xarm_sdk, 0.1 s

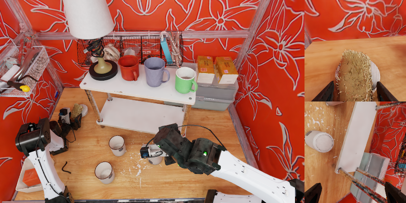R 199 -106 268, 69 23 -68, 66 17 73, 93. L 494 410 32, 97 -18 -14, -18 -98 -1, 65. Camera -126 -55 882, 64 0 -76, -1 -100 -1
right.set_servo_cartesian([199.5, -105.5, 268.4, 133.1, -2.3, 106.6])
right.set_gripper_position(844)
left.set_servo_cartesian([494.0, 410.0, 32.0, -177.9, -81.9, -12.4])
left.set_gripper_position(590)

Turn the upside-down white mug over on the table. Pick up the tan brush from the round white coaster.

right.set_servo_cartesian([187.4, -93.2, 233.2, 137.2, 10.9, 111.9])
right.set_gripper_position(841)
left.set_servo_cartesian([494.0, 410.2, 31.9, -177.7, -82.0, -12.6])
left.set_gripper_position(596)
